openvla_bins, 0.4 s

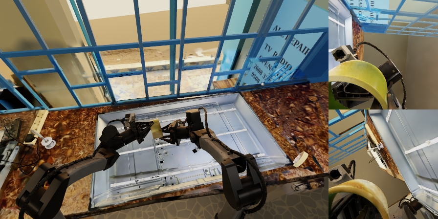R -17 119 815, -93 12 35, 25 90 36, 39. L -58 66 762, 86 -44 26, -11 -66 -74, 9. Camera 890, 0 -64 -77

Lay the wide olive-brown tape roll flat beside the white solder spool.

176 126 118 137 140 127 107 94 145 151 127 78 136 0
